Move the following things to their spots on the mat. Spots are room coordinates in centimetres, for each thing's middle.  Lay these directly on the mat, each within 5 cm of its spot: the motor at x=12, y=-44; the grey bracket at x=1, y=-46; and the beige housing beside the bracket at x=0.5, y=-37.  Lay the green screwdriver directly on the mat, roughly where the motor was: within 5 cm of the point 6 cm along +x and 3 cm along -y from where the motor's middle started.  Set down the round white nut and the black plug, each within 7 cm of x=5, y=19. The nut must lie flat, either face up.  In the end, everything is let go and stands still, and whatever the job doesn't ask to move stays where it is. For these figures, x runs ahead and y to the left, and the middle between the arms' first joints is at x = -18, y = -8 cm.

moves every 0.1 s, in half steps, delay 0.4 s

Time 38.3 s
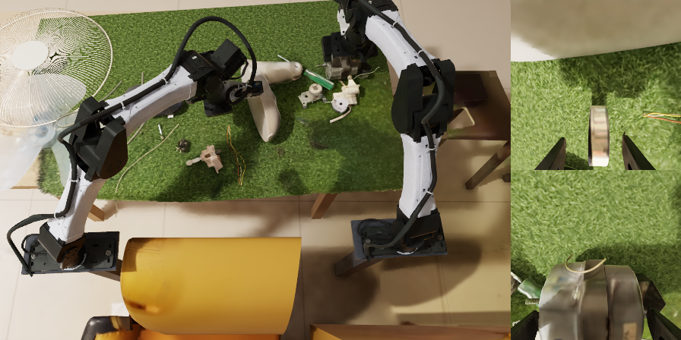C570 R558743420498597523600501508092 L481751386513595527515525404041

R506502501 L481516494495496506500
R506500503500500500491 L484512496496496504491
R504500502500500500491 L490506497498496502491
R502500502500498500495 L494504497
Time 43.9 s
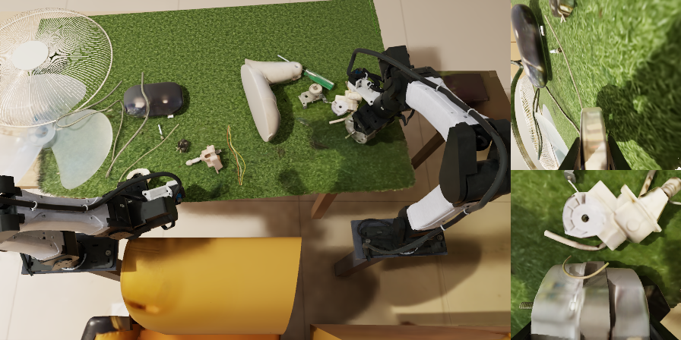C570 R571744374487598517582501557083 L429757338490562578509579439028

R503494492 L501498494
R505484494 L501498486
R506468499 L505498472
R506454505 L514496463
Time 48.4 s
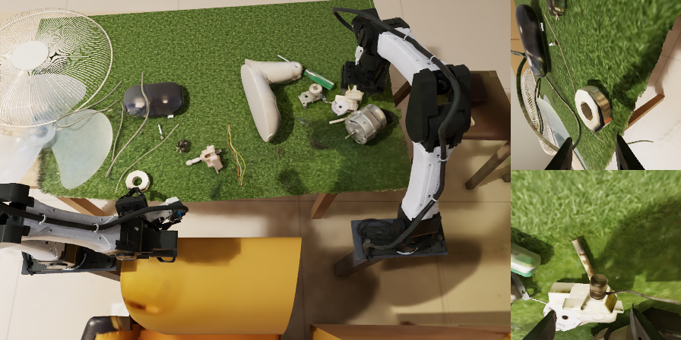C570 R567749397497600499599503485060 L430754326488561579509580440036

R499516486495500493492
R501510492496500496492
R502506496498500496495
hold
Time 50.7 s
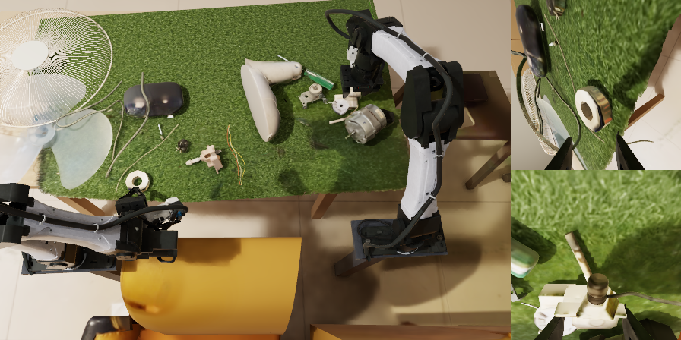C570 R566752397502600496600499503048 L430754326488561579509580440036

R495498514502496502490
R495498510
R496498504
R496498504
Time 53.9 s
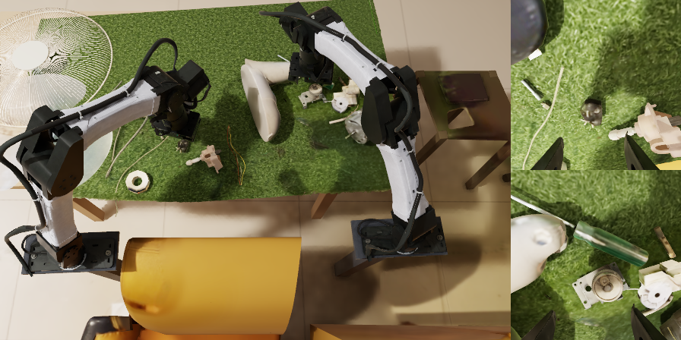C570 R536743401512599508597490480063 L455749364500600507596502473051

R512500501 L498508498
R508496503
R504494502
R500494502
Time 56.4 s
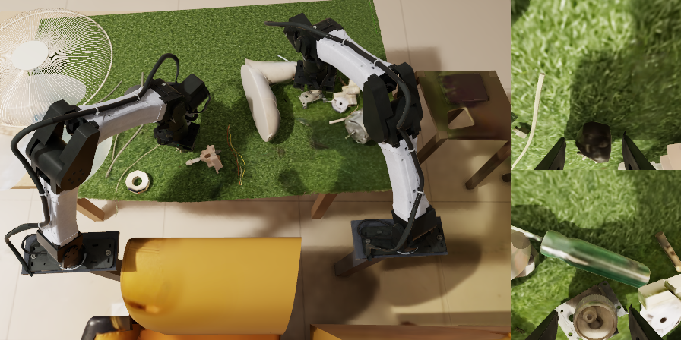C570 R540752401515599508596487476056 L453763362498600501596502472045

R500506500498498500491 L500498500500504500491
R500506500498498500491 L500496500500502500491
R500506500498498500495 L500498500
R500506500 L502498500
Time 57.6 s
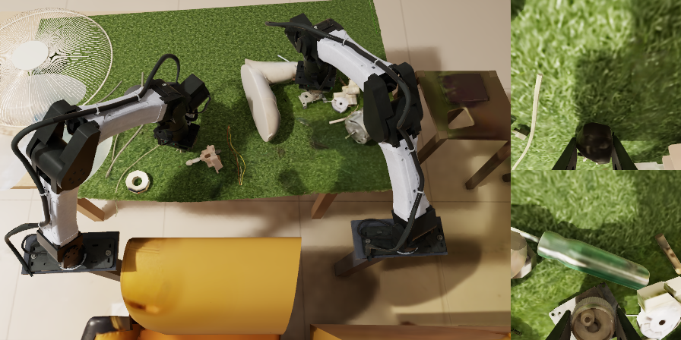C570 R541753401515599508597487477036 L453763362498600501596502471028

R498506500 L504498502
R500506500 L502498502
R500506498 L504498502
R500506498 L504498502
R500504498 L504498502
R500504498
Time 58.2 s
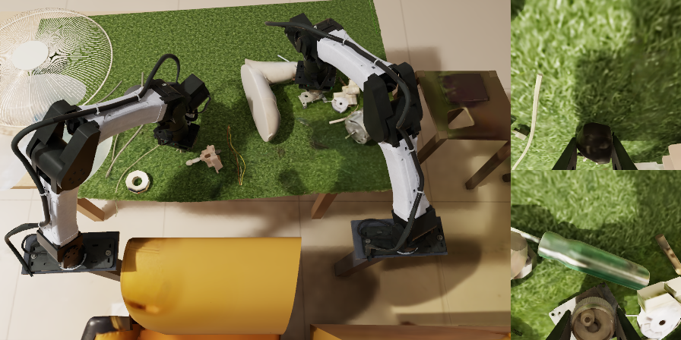C570 R541753402515599508597487477035 L453763362498600501596502471028

R500504498
R500504498
R500504498
R500504498
R500504498
R500504498
R491488505 L500478500
R481472510 L502456502
R481446506 L490446497504504504490
R486422501506502501490 L479444490507508507490
R506394477508506501490 L447452468514516518490
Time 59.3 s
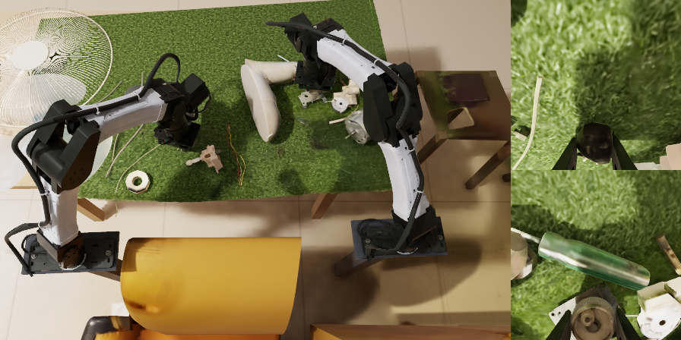C570 R541753402516599507596486478035 L453762362498600501596502471028

R520374460512508499490 L424452458522522524490
R546356428514512499490 L409472446521526532490
R562338410520512500490 L407490448521528534490
R579348396522512500490 L421514464517522528490
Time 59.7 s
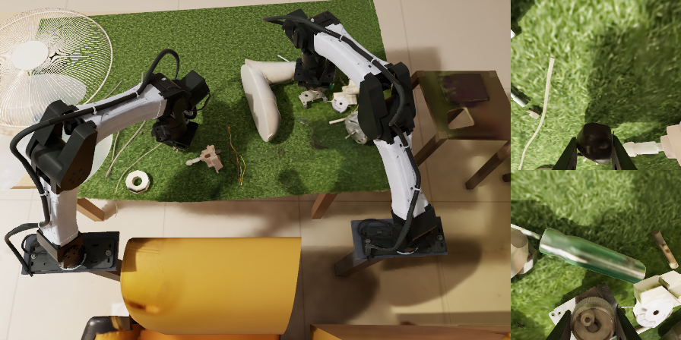C570 R541750401518598501596482478035 L450757360493600499595506469028

R590372389522512498490 L440526482516516520490
R598414385518512498490 L464528494511510511490
R602444390518512500490 L477526494507508507490
R605484398518512502490 L486512497506506505490
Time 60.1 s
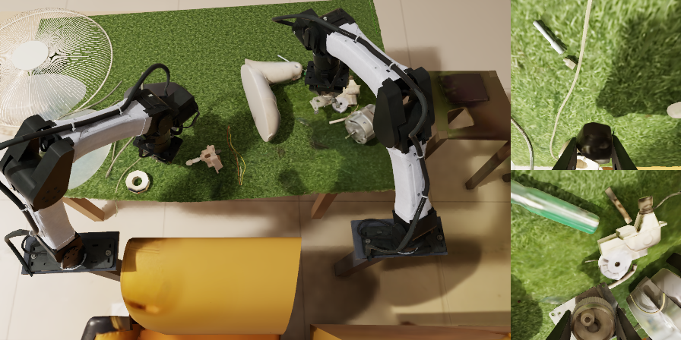C570 R548737388520598498595480475035 L438756351480598507590521461028

R598512404518510504490 L485506492503504506490
R589540417514508503490 L487502493504504504490
R580558430512506503490 L487502493504504504490
R561566450510504503490 L487500493502504504515
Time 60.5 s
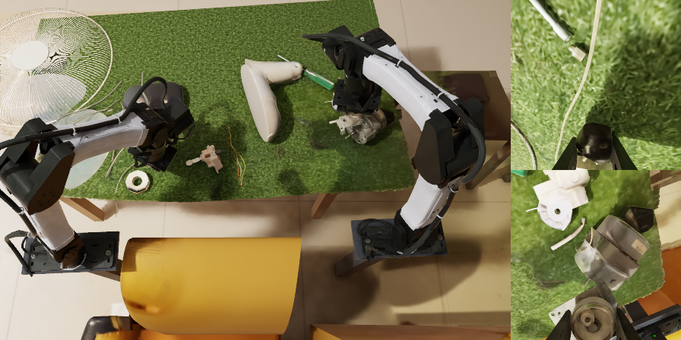C570 R564728366519598500593482468035 L434761351477596512587526458028

R548566461510502503490 L489500493502504504515
R529554477510500503490 L494490495504504502512
R518546486508498503490 L500480498
R509530495510498503490 L508468499
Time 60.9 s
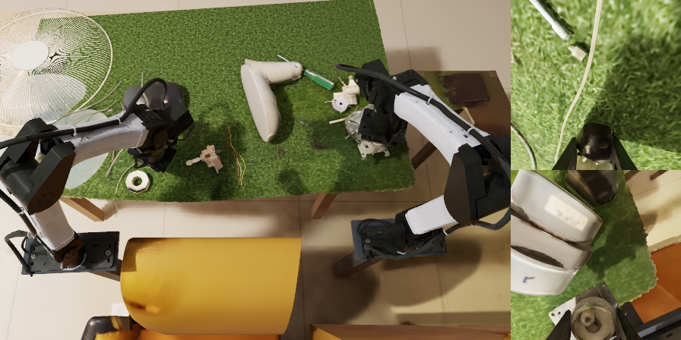C570 R577739355518598501591484462035 L433762351476596512587527458028

R504522496508498501490 L514458501
R504510496 L517462508
R504504496 L520470516507498493500
R504504496 L513478511507498495500
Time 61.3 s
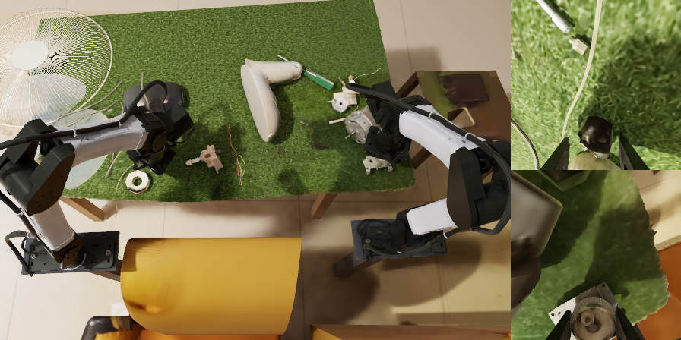C570 R581752352516599503591486461035 L432761349473596512585529456041

R504504496 L511480509504498496500
R505504494504500500522 L511482509504498496500
R505504494504500500522 L511482511505498494500
R505504494504500498519 L509486509505498494500
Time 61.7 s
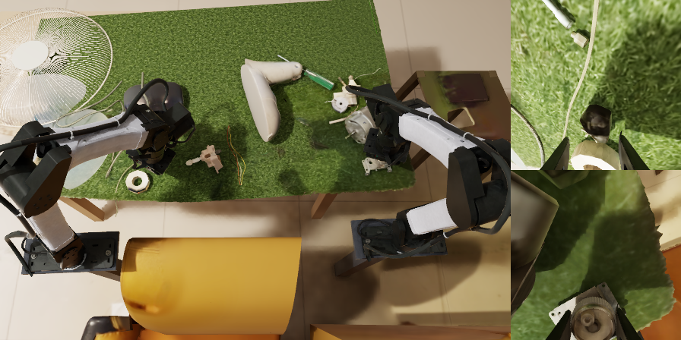C570 R582753351516599503591486461035 L433759349473596513584529455041

R502494498506500499500 L506490505
R502490504508500501500 L504494502
R502490502506500501500
R500478504
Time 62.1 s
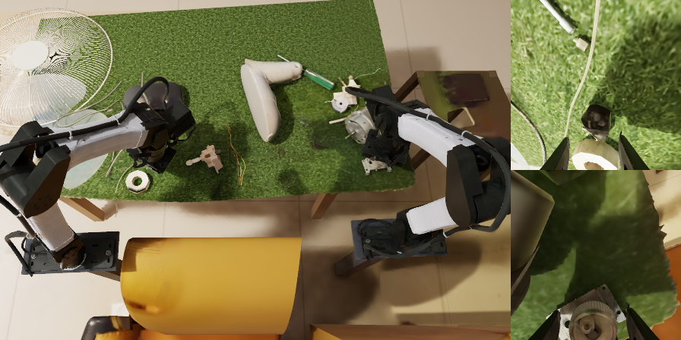C570 R582754351516599502591486461056 L434757350474596513585529455041

R498470504
R493450507
R486432517506500501500
R485444525510500501500
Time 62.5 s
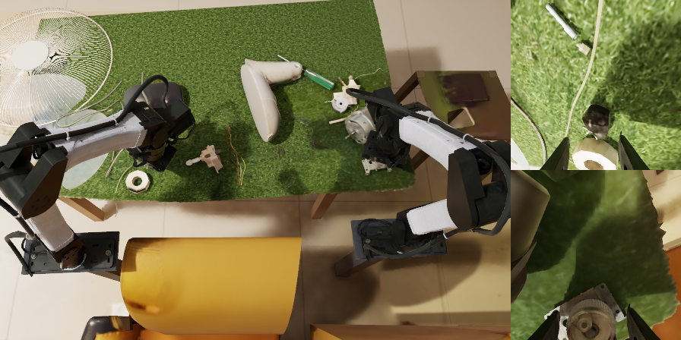C570 R582754351516599504591487461056 L434756350475596514585529456041

R488466523510500501500
R491482513
R493486511
R493486511
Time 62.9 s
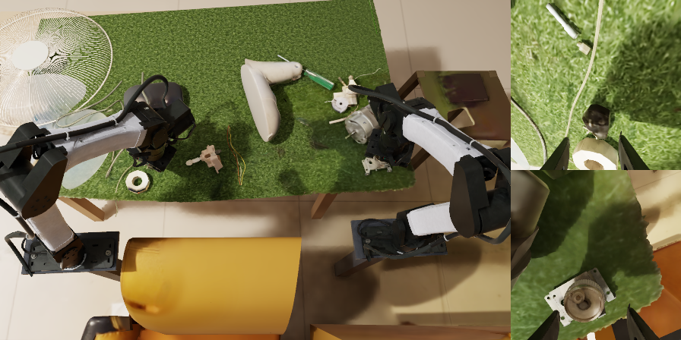C570 R582747350516599503591487461056 L434756350475596514585529456041

R493486513
R495488512
R497492508
R500496502
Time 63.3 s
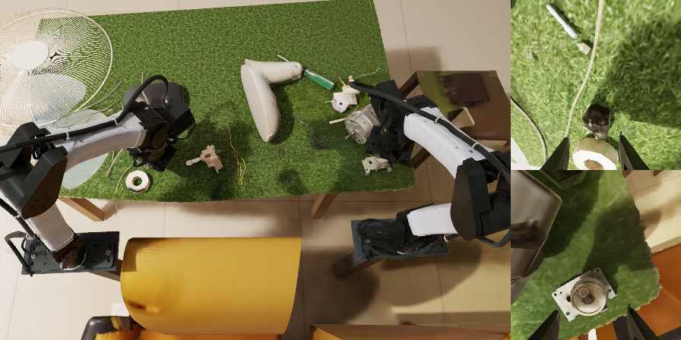C570 R581746350516599504591487461056 L434756350475596514585529456041

hold
hold
hold
R494484503502488500500 L501484492
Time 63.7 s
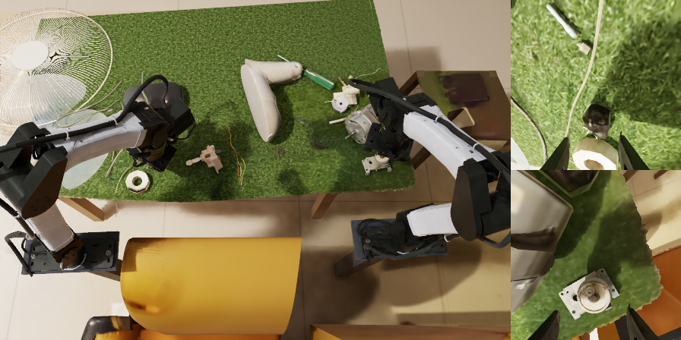C570 R581745352516599505591488461056 L434756350475596514585529456041

R487470505502478500500 L502468484
R474446521504458498500 L498438480
R464430535504442498500 L492416479
R453426564506428497500 L488416485
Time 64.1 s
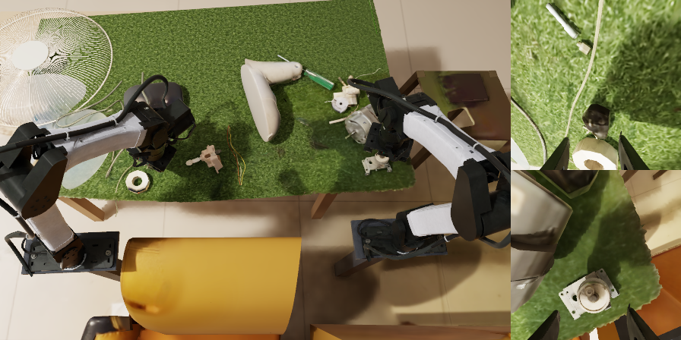C570 R581745352516599505591487461056 L434756350475596514585529456041

R447428583504420496500 L487426493
R443452601502416496500 L492460497
R442470611500414496500 L498488502
R438496616498414502493
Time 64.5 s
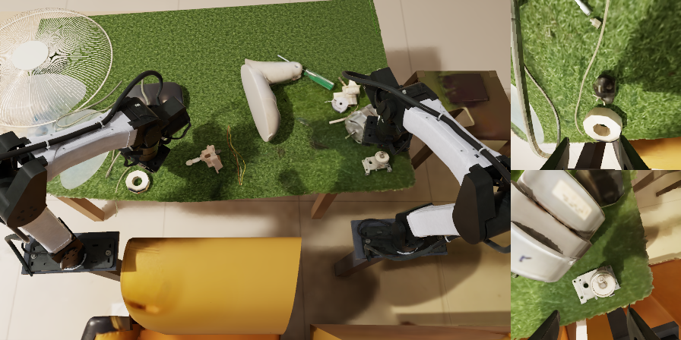C570 R575732356514598513598488482056 L431743346475596514585529456041

R431512622497412508493 L498506502
R429532619495414514493 L498506502
R434542618492416517500 L498506502
R436554616490420519500 L498506502
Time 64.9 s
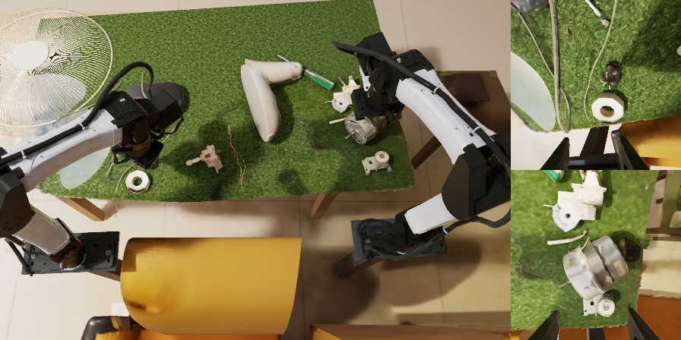C570 R567724373510597521598486516055 L431737345476596515586528456041

R434562614490422521500 L498506500
R440574590490434519500 L498504500
R449584567488446517500 L498504500
R464586539491464513500 L498504500
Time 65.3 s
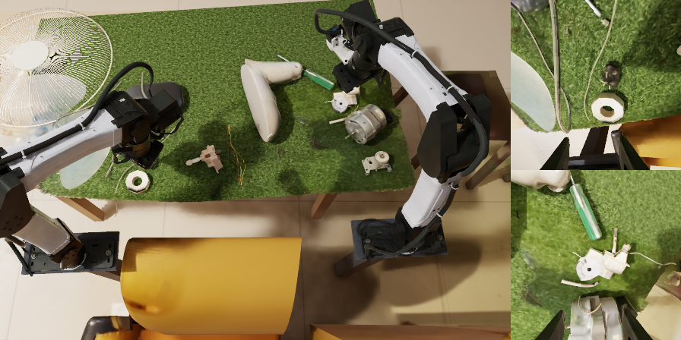C570 R554727396495597522582491556048 L431737345476596515586528456041

R474586521493478511500 L498504500
R485560509495488510500 L498504500
R492544495491492507500
R499540488487494505500
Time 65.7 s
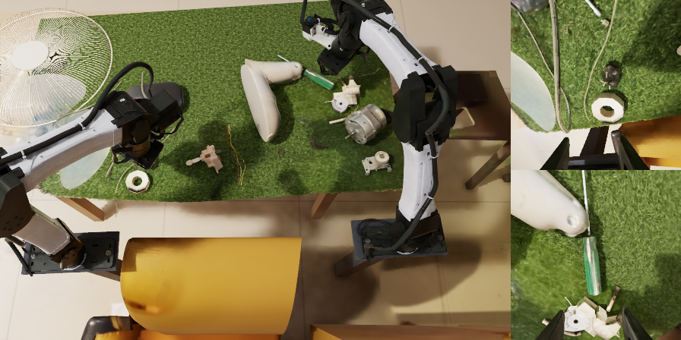C570 R547737409486598516566497575048 L431737345476596515586528456041

R501540488487496505500
R501540490489496505500
R499538490489496505500
R499532490489496505500
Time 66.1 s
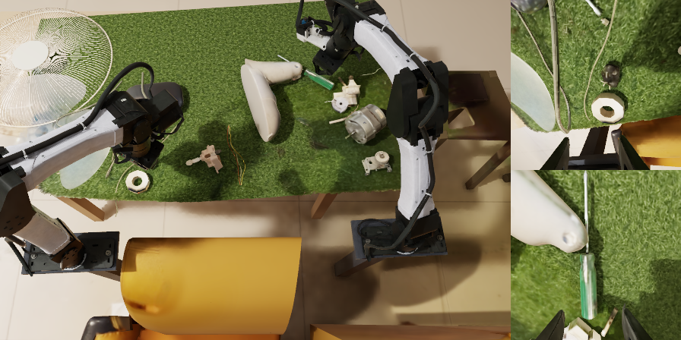C570 R544741412483597517562497578048 L431737345476596515585528456041

R503524492494498503500
R504512496
R504502500
R502498502
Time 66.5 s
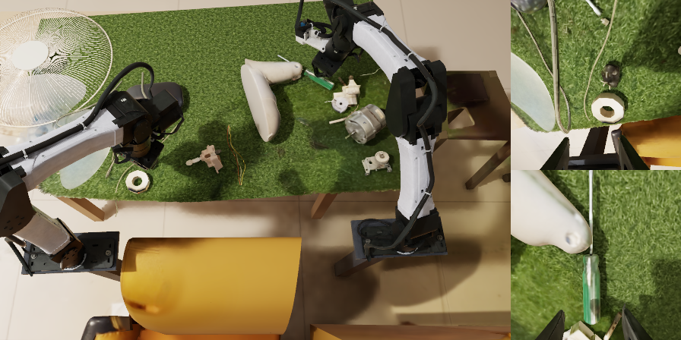C570 R544744411481597514560501580048 L431737345476596515585528456041

hold
hold
R502496500
R502496500
